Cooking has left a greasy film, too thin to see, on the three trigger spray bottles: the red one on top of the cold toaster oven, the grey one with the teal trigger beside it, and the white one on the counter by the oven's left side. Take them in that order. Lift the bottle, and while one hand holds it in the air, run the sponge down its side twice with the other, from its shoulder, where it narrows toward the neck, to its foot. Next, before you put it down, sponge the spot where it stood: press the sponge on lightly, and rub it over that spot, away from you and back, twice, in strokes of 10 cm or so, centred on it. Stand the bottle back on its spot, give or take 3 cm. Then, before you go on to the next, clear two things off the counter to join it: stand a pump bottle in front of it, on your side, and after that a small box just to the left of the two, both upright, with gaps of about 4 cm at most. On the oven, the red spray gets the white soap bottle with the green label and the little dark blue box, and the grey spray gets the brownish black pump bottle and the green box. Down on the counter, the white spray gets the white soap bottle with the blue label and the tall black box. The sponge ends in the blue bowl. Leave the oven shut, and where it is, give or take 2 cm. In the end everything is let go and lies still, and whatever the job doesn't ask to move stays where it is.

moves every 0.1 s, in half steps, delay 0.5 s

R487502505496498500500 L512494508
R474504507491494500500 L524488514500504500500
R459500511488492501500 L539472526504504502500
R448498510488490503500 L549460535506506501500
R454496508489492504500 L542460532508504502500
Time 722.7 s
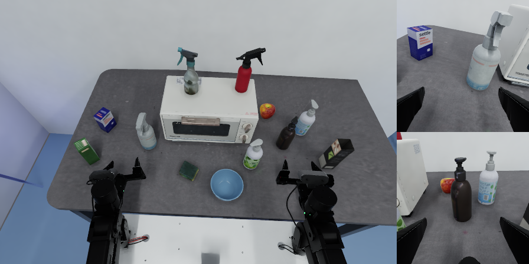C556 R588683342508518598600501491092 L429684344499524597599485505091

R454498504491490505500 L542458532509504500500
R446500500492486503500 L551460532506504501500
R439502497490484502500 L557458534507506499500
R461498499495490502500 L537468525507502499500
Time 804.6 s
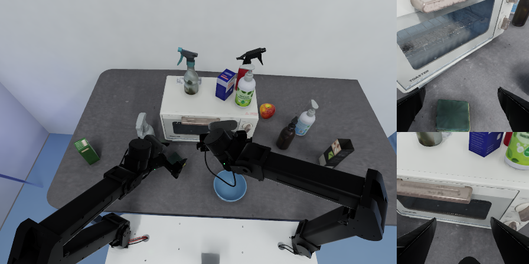C556 R515663362492549587600500510069 L476684353561550562571501429089

R468484542515504501500 L498500499509508495500
R461484552517506502500 L497498501509506495500
R456486559518506500500 L496504498506506496500
R469490541513504500500 L500496500508506497500
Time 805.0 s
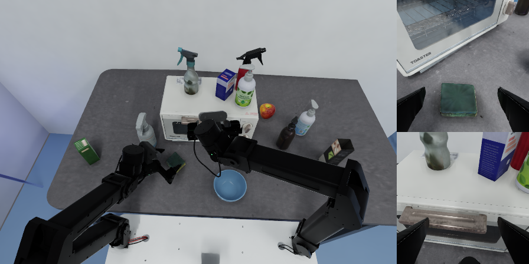C556 R507658372494538592600500506087 L470692351562551560570500428089

R473490536511502501500 L505488503508506497500
R472492535511504501500 L509484504509504495500
R473496533512504499500 L509482504507504495500
R478500527510502498500 L510482503507504495500
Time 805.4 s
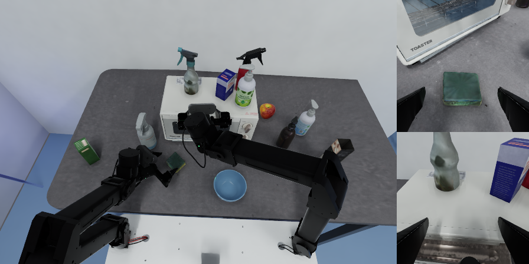C556 R500656381497529596600500503087 L468695350562551559569500428089

R481498524507500499500 L508482502506504496500
R489498517 L505486503505504498500
R491500513503502499500 L504492502
R489502513 L502496501
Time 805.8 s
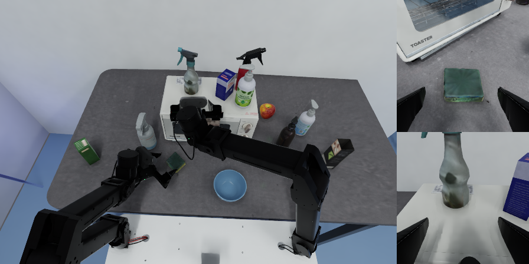C556 R495654387499522597600500501087 L468696350563550560569501427089

R487506514503500499500
R487506514504500497500
R488504514
R491504513503500499500
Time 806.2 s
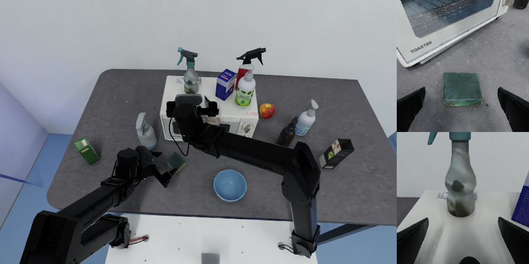C556 R493652390500519598600500500087 L469694351564548559567501426089

R496504509
R496508505
R496508503
R496508503
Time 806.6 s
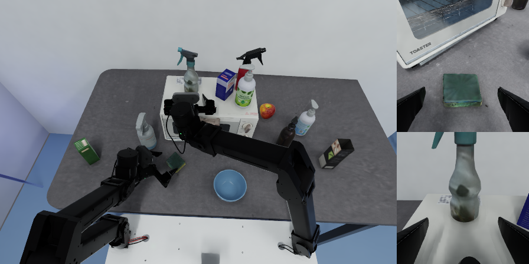C556 R491652392501517599600500499087 L469694351565548559567502426089

R496508505
R496508503
R496506503
R499504502
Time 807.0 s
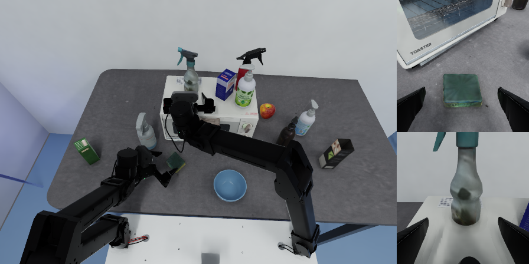C556 R491651393501516599600500499087 L469694351565548559567502426089

R499504502
hold
hold
hold
hold
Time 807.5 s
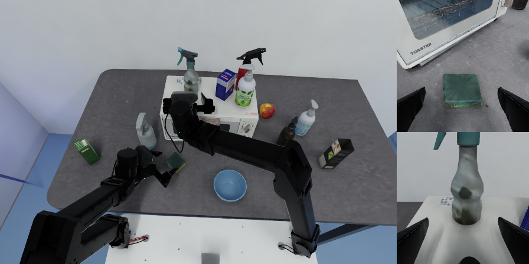C556 R491652393501516599600500499087 L469694351565548559567502426089

hold
R500504518 L506510505
R500508536 L513522511501498498500
R501510552 L514528516501494498500
R501508556 L514528520503492499500
R500508555 L515530523503494499500
R500508555 L517530524503494499500
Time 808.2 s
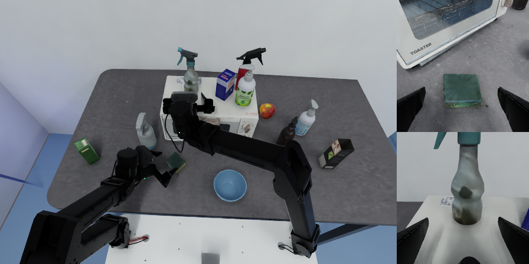C556 R490652394500516599600500500087 L469695351565548559567501425089

R499506544 L517530524
R499504533 L517528524
R499502515501500498460 L514520520
R496500503501500498460 L512512517
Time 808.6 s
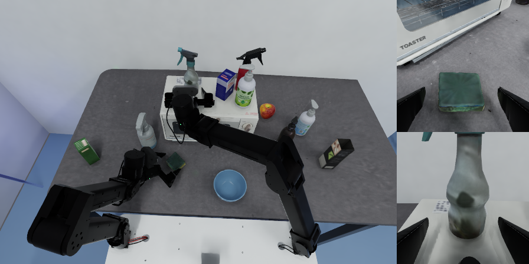C556 R491655407501516599600500499087 L473703354564549560568501427089

R496498498500500500460 L506504510503498499460
R498498499500500500460 L499504502500498500460
R498498499500500500460 L496504500500498500460
R498498499500500500460 L496504498500498500460
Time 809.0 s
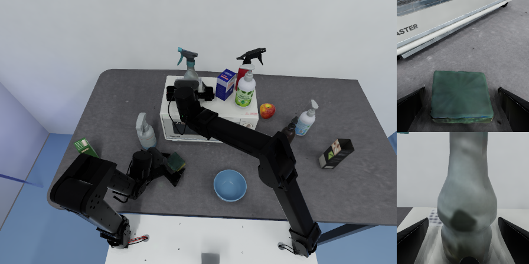C556 R491656412501516599600500499064 L476708358563548560569501427089

L496504498499498502460
L496504498497498501460
R498484499 L497504496
R498472499 L499504497
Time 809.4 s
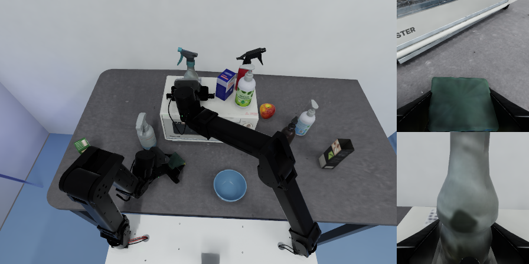C556 R491656412501516599600499499054 L477708359564547561569502427059

R503456495501498503490 L498492499
R509446491503496504490 L498480499
R510456494505496504490 L503462499
R507466499505498504490 L504452500501502498490
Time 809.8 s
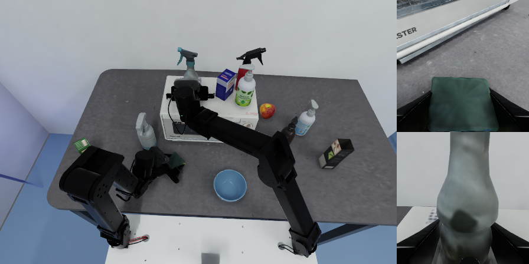C556 R491656412501517599600498499054 L477708359563547561569502428059

R505484503 L515442492504510495490
R505488503 L525440485505518494490
R505486503 L527450486504518493490
R505484503 L528460485504518493490
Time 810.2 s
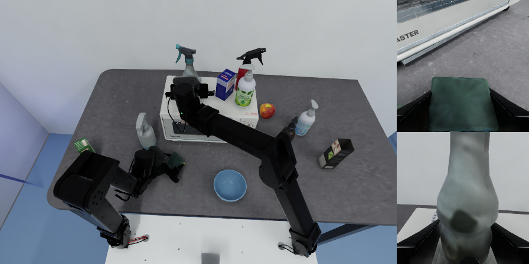C556 R491651411499517598600498502054 L477705358563548561569502428059

R504486500 L526464484505518494490
R503486499 L527464486507518495490
R502488501 L522468491507516495490
R500496500 L517476493504512495490
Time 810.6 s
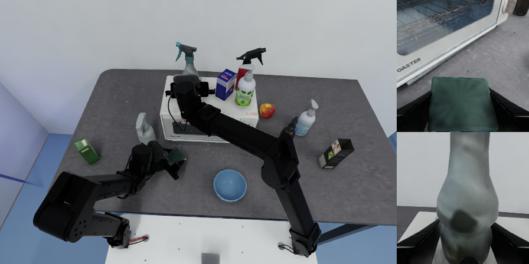C556 R491651411498518598600498502054 L480694357568544558564501423059

L514478494504510495490
L513478495504510495490
L513478495504510495490
L513478495504510495490
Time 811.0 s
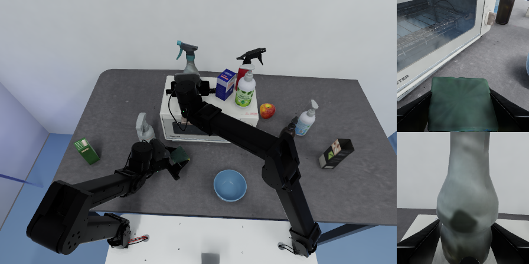C556 R491649411498516599600499502054 L484689355575540553557501418059

L513478495504508495490
L512480497504508495490
L510484498504506497490
L507488499
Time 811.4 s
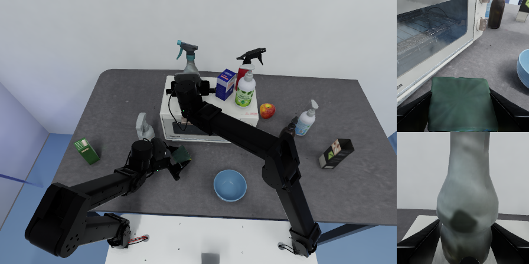C556 R491649411498516599600499502054 L486686353578538549553501415059

L504490500
L504490502
L504490502
L504490502
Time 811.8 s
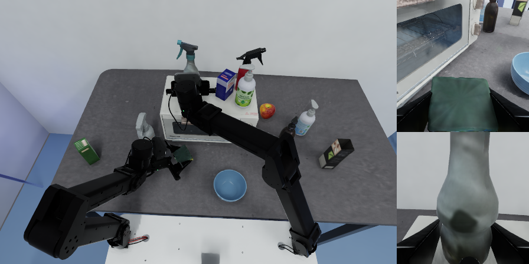C556 R491649411498516599600499502054 L487685353580537547550501414059

L502492501
L502494501
hold
hold
